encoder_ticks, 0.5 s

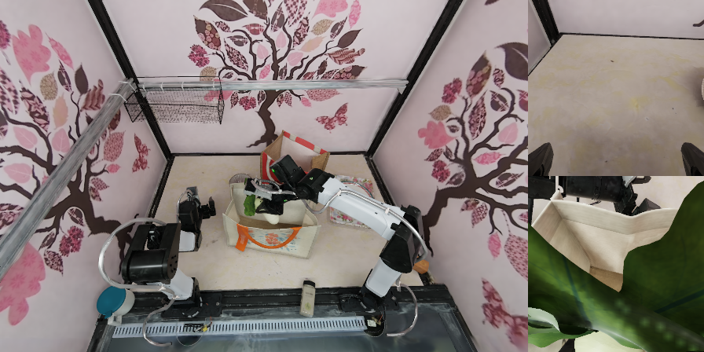R joints 47 100 92 -45 -22 -30, 263 69 241, 10 67 -73, 99 -11 3, 42. L joints 1 91 19 50 -4 -1, 382 330 96, 93 10 -36, 10 -99 -1, 96. Camera -131 68 878, 64 -2 -77, -3 -100 1
2581,3181,3094,1534,1793,1712,42,2061,3078,2266,2613,2007,2032,96

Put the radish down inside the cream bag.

2605,3268,2998,1663,1848,1699,37,2061,3078,2266,2613,2007,2032,96
